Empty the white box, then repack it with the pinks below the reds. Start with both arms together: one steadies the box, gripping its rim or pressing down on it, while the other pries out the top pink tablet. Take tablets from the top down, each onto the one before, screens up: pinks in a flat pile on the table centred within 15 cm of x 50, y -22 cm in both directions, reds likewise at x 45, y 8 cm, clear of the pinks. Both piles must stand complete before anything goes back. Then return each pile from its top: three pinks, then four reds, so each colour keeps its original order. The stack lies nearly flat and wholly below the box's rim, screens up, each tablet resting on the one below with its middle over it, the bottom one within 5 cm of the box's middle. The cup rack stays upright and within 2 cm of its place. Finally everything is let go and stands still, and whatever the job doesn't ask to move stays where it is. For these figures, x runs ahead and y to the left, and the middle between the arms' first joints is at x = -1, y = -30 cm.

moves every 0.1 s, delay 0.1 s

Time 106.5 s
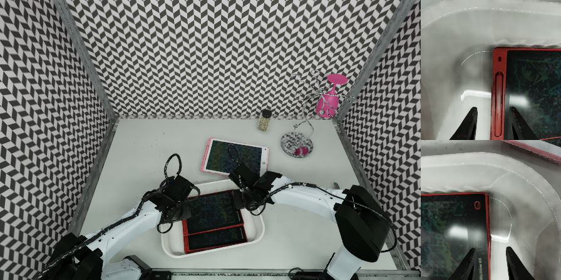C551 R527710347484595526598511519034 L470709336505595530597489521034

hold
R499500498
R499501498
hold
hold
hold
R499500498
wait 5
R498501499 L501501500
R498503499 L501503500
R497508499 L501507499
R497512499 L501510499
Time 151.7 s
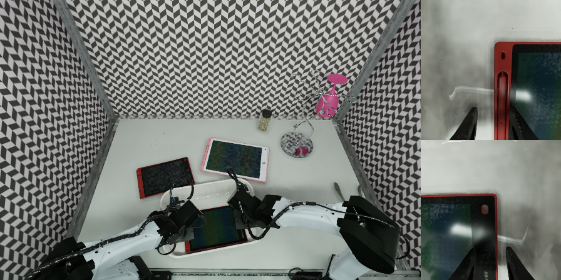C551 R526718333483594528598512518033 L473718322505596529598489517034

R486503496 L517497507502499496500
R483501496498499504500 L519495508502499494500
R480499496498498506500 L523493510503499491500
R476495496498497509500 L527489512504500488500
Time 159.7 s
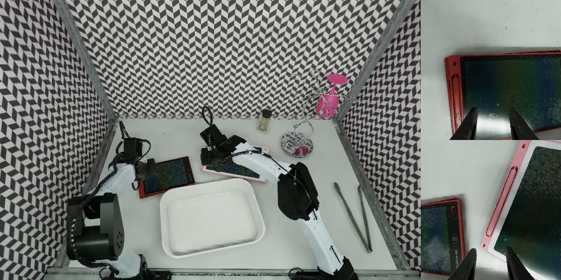C551 R496706392469587539595525518033 L438703378505588547596484521034

R543481504500504498500 L533496523496505501500
R542481504501505499500 L532497524496506501500
R542481505501506499506 L533496525497506501506
R544482505501506498506 L534496524497507501506
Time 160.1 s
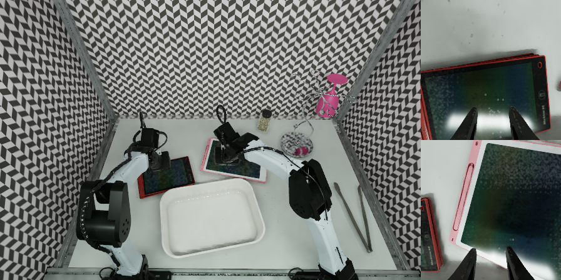C551 R510706392476590537597521511034 L451703385508590543598486513035

R543483507502506498500 L534496523497507500500
R544484506501506498500 L534496523497508500500
R545485505501507498500 L534497523496508501500
R544485505500506498500 L535498522496508501500
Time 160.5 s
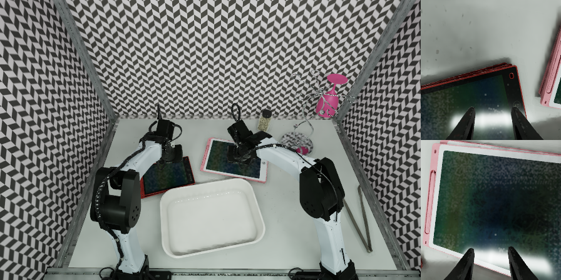C551 R524706393483591537598518501038 L462702393511591540599487504039

R545485504500506497505 L536498522496509501505
R545485504500506497505 L536499520495509501505
R545487503499506497500 L534499520495509502500
R545490502499506497500 L534503519495509502500
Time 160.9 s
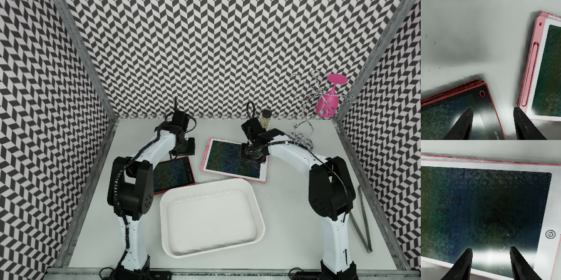C551 R538706395489593536599515492043 L475702401514592536599487495043

R543493502499506497500 L532507515495510502500
R538494501499505497500 L528509512495509502500
R525492500 L518508506496507502500
R518493500501501499500 L512509505496505502500
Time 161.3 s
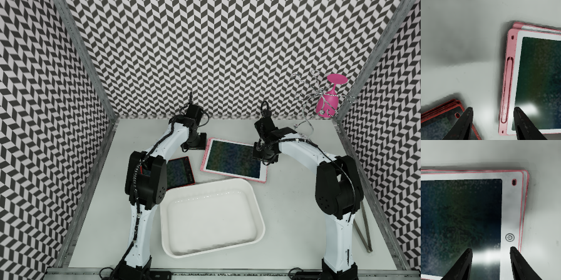C551 R552708396495594533598511482043 L486704408515594532599489487043

R515496500501500499500 L509509504497504501500
R514496501 L510510507498504501500
R513495504502500500500 L510511505498504501500
R511493505 L509509504499504500500
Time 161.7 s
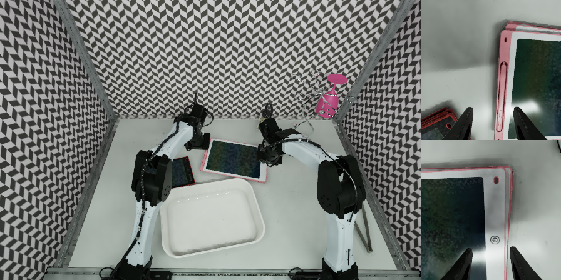C551 R556711395497595530598509480043 L489707409514595529598490485043

R507493505503500501500 L506508503499503500500
R504496504503499501500 L504507503
R502498503503499501500 L503508504
R502498504503499500500 L504510504
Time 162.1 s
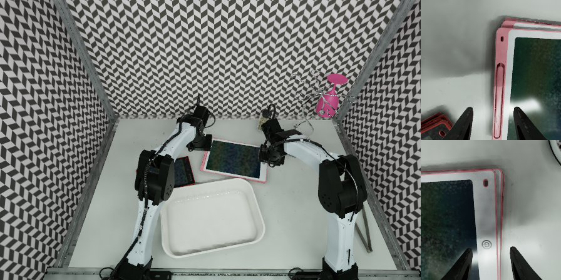C551 R558713395498595530597509478043 L490709409514595528598490484043

R502497504503499501500 L504508504
R502495505503499501500 L504506504
R502494504 L503506503
R502493504 L503506503
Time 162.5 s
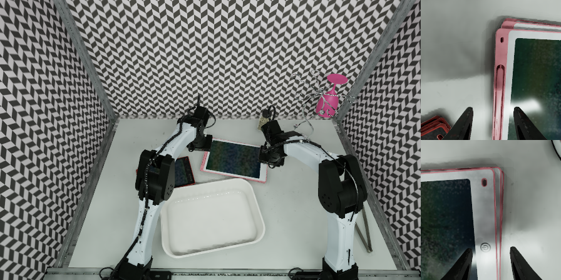C551 R559714396498595531597509478043 L490710410514595528598490483043

R501493503 L503507502
R501493503 L503507502
R501493503 L503506502
R501493503 L502506502
R501493502 L502506502
R501493503 L502506502
R501493502 L502506502
R501493502 L502506502
R501493503 L502505502
R501493503 L502504502
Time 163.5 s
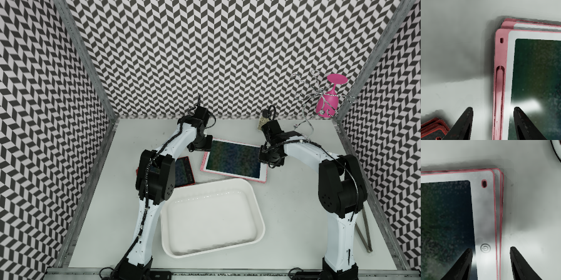C551 R559714396498595531597509478043 L490710410514595528598490483043

R501493503 L502504502
R501493502 L502503502
R501493503 L502503502
R501493502 L502502502
R501493502 L502502502
R501493502 L502502502
R501493502 L502502502
R501493502 L502502502
R500494502 L502502502
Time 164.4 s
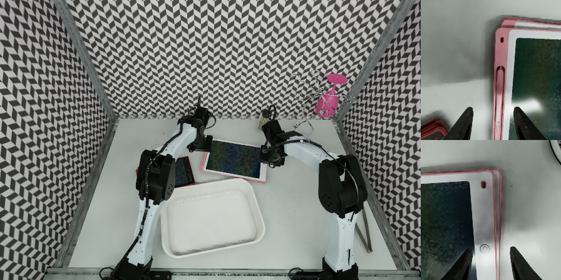C551 R559714396498595532597509479043 L490711410514595527598490483043

R499494501 L502500502
R498494501 L502498502
R498495500 L502497502
R499495500 L502497502
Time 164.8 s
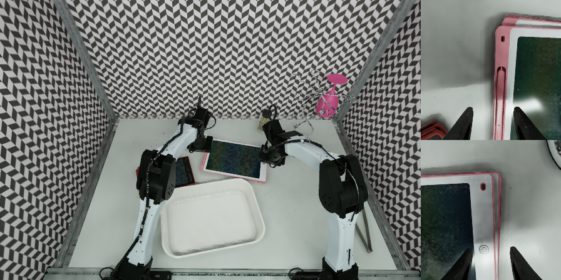C551 R559713396498595532597509479043 L490712410514595527598491482043

R499495500 L501497501
R498495500 L501497501
R498496500 L501497501
R498496501501499501505 L503497500501501500508
R497495501501499501505 L505497499501500500508
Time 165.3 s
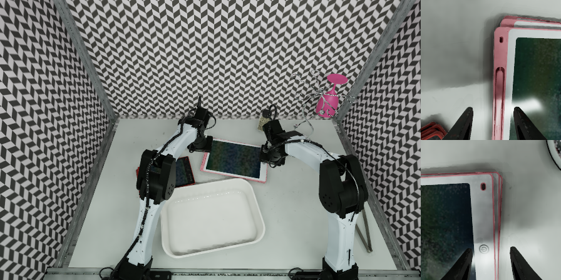C551 R559713396498595532597509479044 L491712410515595527598490482045

R496496501501498500505 L509497497501500500511
R495496501 L512497496501499500507
R494499501 L511500496500498500508
R495502502 L508504496500497500505
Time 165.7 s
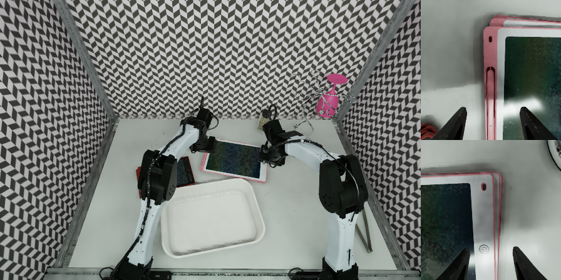C551 R559713396498595532598509480049 L494712409515595527597490480058

R496507502 L503510498500496500500
R496513501 L499516499500496500500
R496518500 L497520498500496501500
R495521500 L498520499500497501500
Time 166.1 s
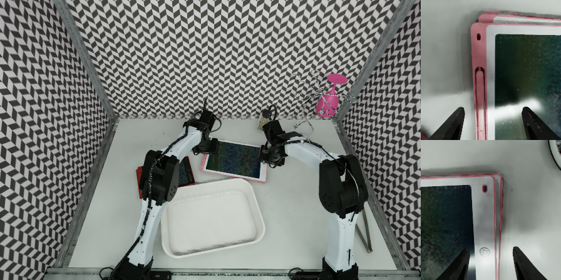C551 R559714397497594534598510480049 L496715408516595528597489480062

R492519502 L501516500
R490519502499498500500 L504516498
R486517501 L507515494498498501500
R482515501 L511514492497498501500
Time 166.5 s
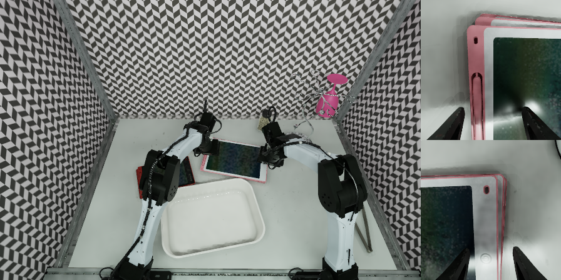C551 R558716398497593535598511481049 L498716410518594530597488480062

R478513502498498501500 L514513490496499500500
R475512502498498503500 L517512489496500499500
R473509502499497506500 L523510488495502497500
R467506504500496509500 L530508485495503494500
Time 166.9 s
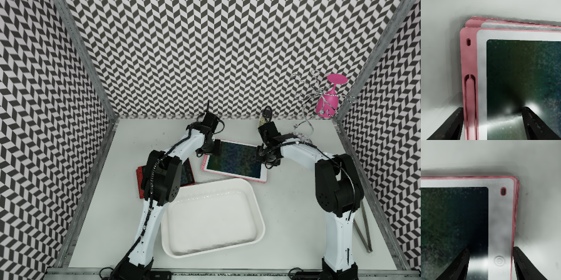C551 R556716399497593537598510482049 L500716410518593531597488480062

R462503505501495512500 L535506483495505491500
R457499505502493515500 L539503481495507487500
R457492505502493518500 L539495481494507485500
R458484505503492521500 L539487481493508482500
R457471505503492523500 L536472481492507479500
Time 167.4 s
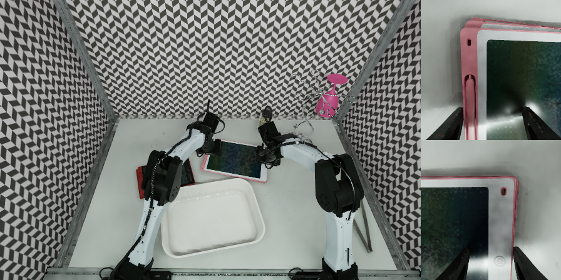C551 R556716399497593536598511482050 L500716410518593531597488481063

R457458505504491525500 L533457481492507477500
R452444505505490524500 L526442482493505477500
R452445507506491522500 L527445485496505480500
R449437509507490521500 L521436486498503480500
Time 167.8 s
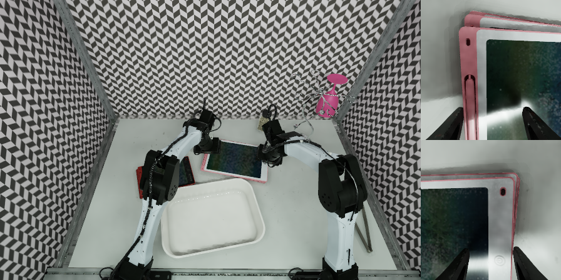C551 R555712398489593534597518482050 L499713409525594525596479482063

R445436506506489520500 L516428484500502480500
R448448503505489518500 L520432485501503481500
R445446500505488517500 L516426485503502481500
R444453490503487516500 L513430480503502482500
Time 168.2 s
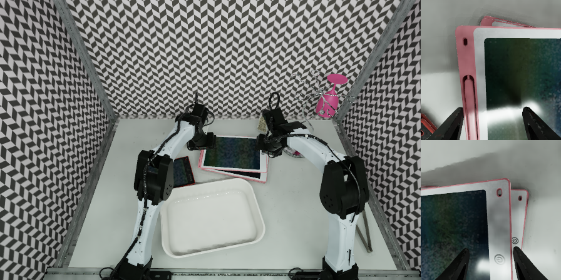C551 R551700402483591538596524485050 L495705408528593524596474487063

R441452484502486516500 L509433473502501482500
R442461474501485516500 L509442462502500483500
R445466466500485515500 L510452454502500485500
R450473460500485514500 L513463451502500486500
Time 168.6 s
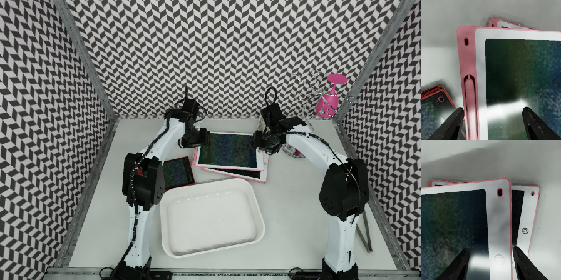C551 R546692398479591537596526490050 L488694401530592525595471491063

R452480457500486514500 L515468454504499486500
R457485467500487513500 L520471469505500486500
R458485470501488513500 L520472470506500487500
R458485470501488513500 L518472470507500487500
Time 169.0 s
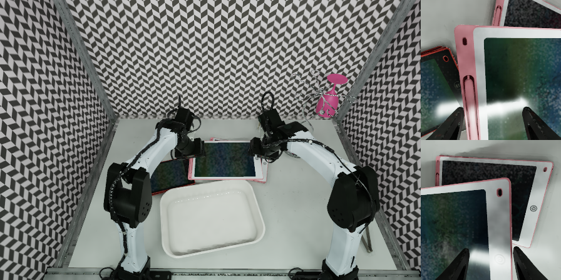C551 R542690387476591533596527496050 L484692387530592524595470497063

R459485473501489513500 L519474473506501488500
R457483471501488514500 L516472471506500489500
R457483469501488514500 L514473470507499489500
R458485472501489514500 L515477473506499490500
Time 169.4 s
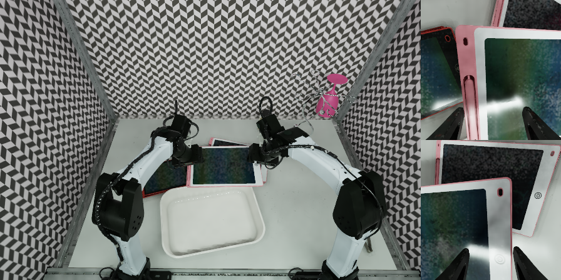C551 R540690380475592531597526500050 L483691378530592525595469500063

R456484470501488514500 L512476471506499490500
R456484469501488515500 L512477470507498490500
R458484473501489515500 L513480474506499490500
R457484471501489515500 L512479471506498491500
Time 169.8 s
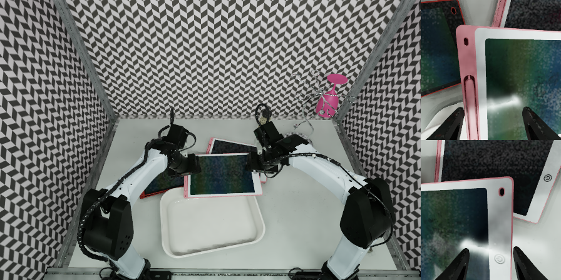C551 R537691370474592528597525505050 L480690367529592526595469504063

R457483469500490515500 L510480471506498490500
R458484473500490515500 L511483474505499490500
R457483470500490515500 L510482472505498490500
R458484468500490515500 L510482470505497490500
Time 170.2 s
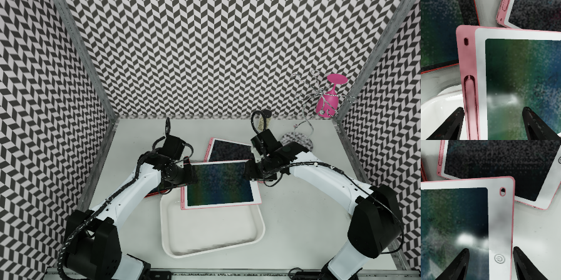C551 R535690363473593526596526510050 L478689357528592528595469507063

R460485471499491515500 L511485474504498491500
R458484470499490515500 L510484471504498491500
R458484469499491515500 L509485470504497490500
R459485471499491514500 L510488474503498490500
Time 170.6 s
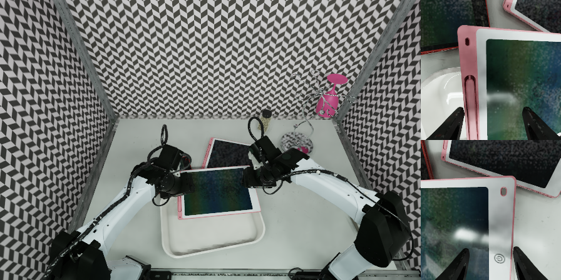C551 R532690355471593524596526514050 L475689347526592530595469511063

R459485471499491514500 L510487474503498490500
R461486475500492514500 L512488479504498490500
R462488474499492514500 L513491479504498489500
R463486480500493515500 L513489485504499489500
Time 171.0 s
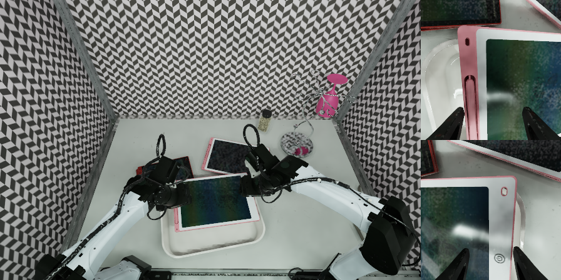C551 R530691347470593521595526517050 L473689338524592530594470515063

R464486485500494515500 L513490491505499489500
R465488488500494515500 L514491494505499489500
R465489488500494515500 L514493494505499490500
R465488489501494515500 L513492496505499490500
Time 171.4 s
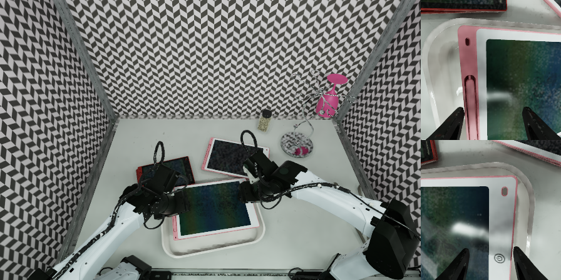C551 R529693343470594519595526519050 L472690332525592530594470517063

R466487490501495515500 L513492498505499490500
R466488492501495515500 L513493500505499490500
R467489494501495515500 L513495501505500491500
R468490495501495514500 L513495503505500491500
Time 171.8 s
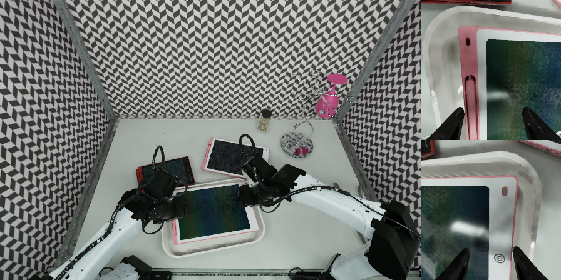C551 R528694341470594519594526520050 L472691330524592529594470518063

R468487496501496514500 L514492505506500491500
R469486496501496514500 L514490507506500491500
R470485497501496514500 L515488508507500490500
R470485497501496514500 L515488508507500490500
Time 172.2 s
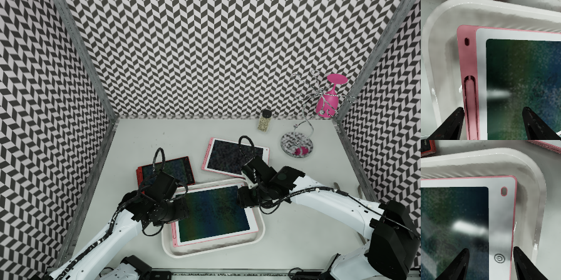C551 R528695340469593519594527520050 L471693329524593528594470519063

R470484497501496514500 L515488508507500490500
R470484496501496514500 L515487508507501490500
R470484496501496514500 L515487508507501490500
R470484496500496514500 L515487508507501490500
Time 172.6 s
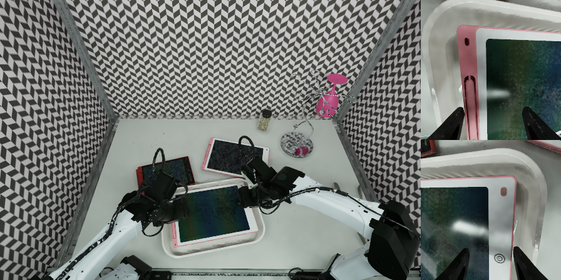C551 R527696340469593519594527520050 L471693329524593528594470519063

R470484496500496513500 L515487508507501490500
R470484496500496513500 L515487508507501490500
R470484496500496513500 L515487508507501490500
R470484496500495513500 L515488508506501491500
R470484496500495513500 L515490508505501492500
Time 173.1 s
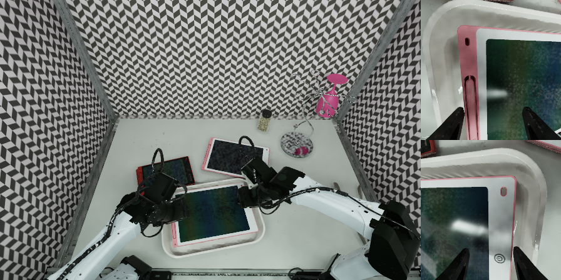C551 R527696340469593519594527520050 L471692329525592530593469518063

R470484496500495513500 L515491508504501492500
R470484496501495513500 L515491509504501492500
R468488497500495512500 L514496509504501493500
R467493497500495510500 L514501510503501495500
R464506498500495507500 L514513510501501498500
